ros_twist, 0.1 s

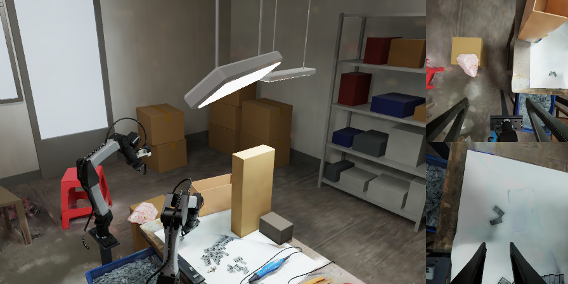R 306 -28 63, 2 40 -92, 99 12 7, 39. L 276 354 296, 46 0 -89, -2 -100 -1, 93. Camera -526 -1172 1089, 62 70 -35, 75 -67 0

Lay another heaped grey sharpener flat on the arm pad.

right_twist: {linear: {x: 0.011, y: 0.022, z: -0.004}, angular: {x: -0.12, y: -0.01, z: 0.30}}
right_gripper: {position: 0.039}
left_twist: {linear: {x: 0.000, y: 0.000, z: 0.000}, angular: {x: 0.00, y: 0.00, z: 0.00}}
left_gripper: {position: 0.093}
